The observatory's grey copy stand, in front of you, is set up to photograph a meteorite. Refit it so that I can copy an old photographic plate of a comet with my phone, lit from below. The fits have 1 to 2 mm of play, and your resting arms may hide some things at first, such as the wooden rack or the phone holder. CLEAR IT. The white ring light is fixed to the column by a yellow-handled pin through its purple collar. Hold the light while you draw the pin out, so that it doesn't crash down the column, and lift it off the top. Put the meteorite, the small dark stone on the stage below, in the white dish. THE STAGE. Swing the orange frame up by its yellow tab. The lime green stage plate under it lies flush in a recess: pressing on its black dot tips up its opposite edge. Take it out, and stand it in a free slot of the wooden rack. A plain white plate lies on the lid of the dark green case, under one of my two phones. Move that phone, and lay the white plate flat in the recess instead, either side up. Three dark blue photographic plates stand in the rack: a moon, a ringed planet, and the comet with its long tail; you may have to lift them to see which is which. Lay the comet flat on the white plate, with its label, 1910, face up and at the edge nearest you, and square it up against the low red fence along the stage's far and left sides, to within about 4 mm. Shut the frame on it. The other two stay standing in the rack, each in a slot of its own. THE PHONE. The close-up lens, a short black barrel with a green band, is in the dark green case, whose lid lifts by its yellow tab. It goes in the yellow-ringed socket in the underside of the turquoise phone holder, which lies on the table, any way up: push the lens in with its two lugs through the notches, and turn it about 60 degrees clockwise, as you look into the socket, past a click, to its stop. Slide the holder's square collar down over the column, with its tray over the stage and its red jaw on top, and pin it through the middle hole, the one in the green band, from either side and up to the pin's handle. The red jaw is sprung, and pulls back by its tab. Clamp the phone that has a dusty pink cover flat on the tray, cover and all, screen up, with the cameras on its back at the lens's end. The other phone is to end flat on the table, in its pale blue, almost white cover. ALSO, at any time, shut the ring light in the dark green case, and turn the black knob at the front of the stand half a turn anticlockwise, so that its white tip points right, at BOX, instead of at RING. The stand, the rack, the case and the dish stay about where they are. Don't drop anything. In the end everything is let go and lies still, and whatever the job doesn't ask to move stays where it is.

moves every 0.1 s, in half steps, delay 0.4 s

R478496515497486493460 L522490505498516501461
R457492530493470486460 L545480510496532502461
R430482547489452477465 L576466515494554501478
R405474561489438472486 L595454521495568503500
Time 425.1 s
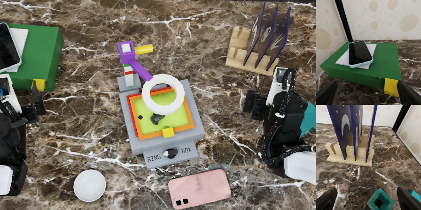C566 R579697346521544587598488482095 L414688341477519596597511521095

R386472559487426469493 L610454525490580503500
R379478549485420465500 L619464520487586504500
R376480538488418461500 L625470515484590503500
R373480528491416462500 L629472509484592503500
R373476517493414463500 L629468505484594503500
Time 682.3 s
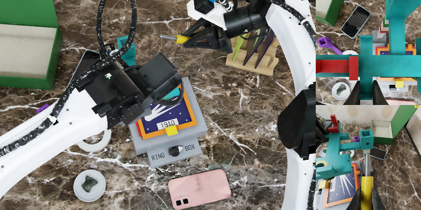C566 R516660357413549494492500600017 L482667321486589543596500529018

L501514497
L501514497
L501514497
L501512497
L501514497
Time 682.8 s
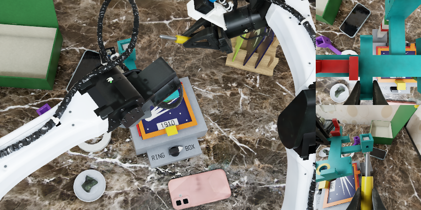C566 R516660357413549494492500600017 L482670321486589543596500529018

L499514498
L499514498
L501514497
L501514497
L499514498
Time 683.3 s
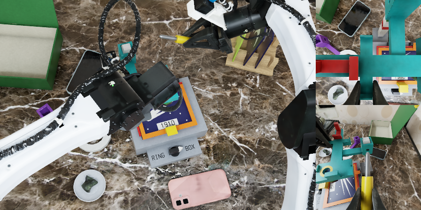C566 R516660357413549494492500600017 L482673321486589543596500530018

L501514497
L501514497
L501512497
L499514498
L499516498
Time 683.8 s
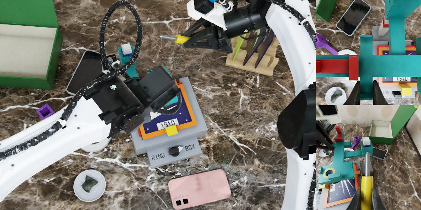C566 R516660357413549494492500600017 L482677321486589543596500530018

L501514497
L499512498
L499514498
L500510500
L499506498
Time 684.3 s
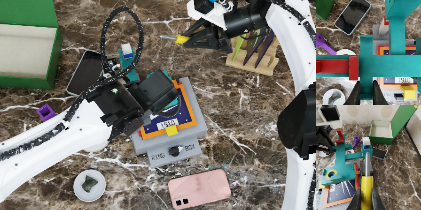C566 R516660357413549494492500600017 L482680321487589543596500530018

hold
hold
R495512504509498496490
R492524506518496491490
R488538512530492483490
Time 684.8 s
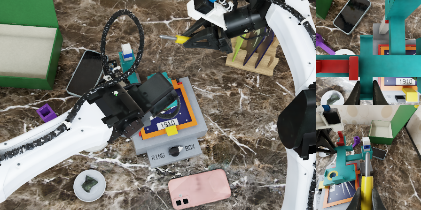C566 R516660357413549494492500600017 L482682321487589544596500529018

R485536516542488482490
R477530518552484479490
R475528517557482479490
R476520520561482479490
R476510525564484480490
R471490523559486485490
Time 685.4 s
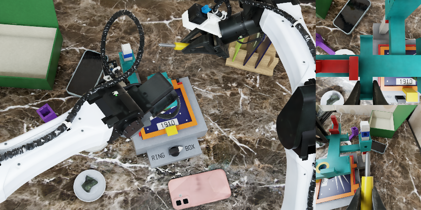C566 R516671358417556495489493599017 L482682321487589544596500529018

R462476518552488488490
R458460514539492494490
R459454507530496499490
R466450503523498502490
R471448500519500502490
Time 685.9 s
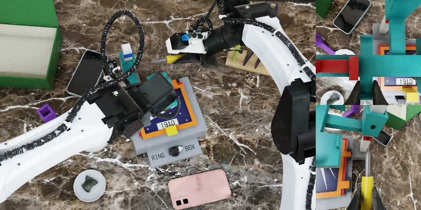C566 R512685359426567500477474594017 L482682321487589544596500529018

R481446502515502504490
R486446502513502505490
R490446503513502505490
R492446502513502505490
R491446500512502503490
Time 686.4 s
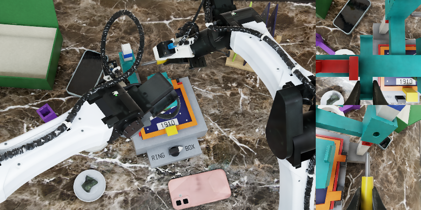C566 R506686359428569504472466590017 L482682321487589544596500529018

R491446500512500503490
R491452500511500504490
R494466501508500503490
R497486504
R500498504
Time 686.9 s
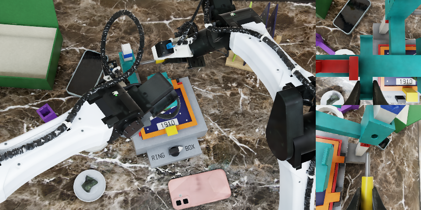C566 R505685360428569506473464589017 L482682321487589544596500530018

R500504504
R499502503
R499502503
hold
hold
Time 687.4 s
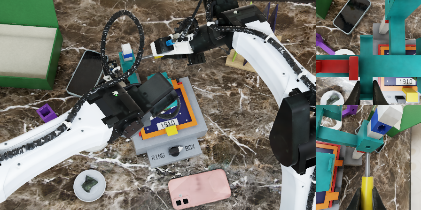C566 R504679359427568509473460588017 L482682321487589544596500530018

R501504502
R500506500
R500506500
R500506500
R500508500
R500506500
R500506500
R500506500
R500506500
R500508500
R500506500
R500506500
R500506500
R502506499
R502504499
R501502497
R501502497
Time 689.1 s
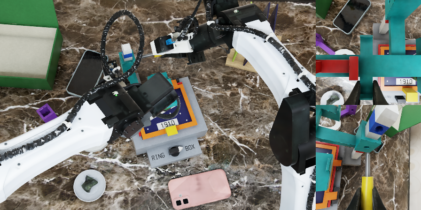C566 R504679360427568509474459587017 L482682321487589544596500530018

R498500496
R499502494
R497500493
R496500491
R494502487
R494500487
R495500485
R494492487
R496490487
R495482489
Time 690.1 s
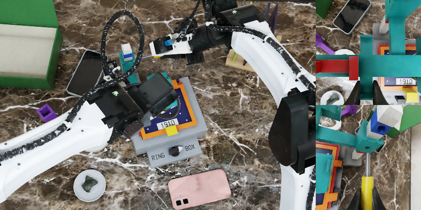C566 R504680359427568508473460588017 L482682321487589544596500530018

R495478489
R495474489506502504490
R496474487506502504490
R495470485506500504490
R493462486508500503490
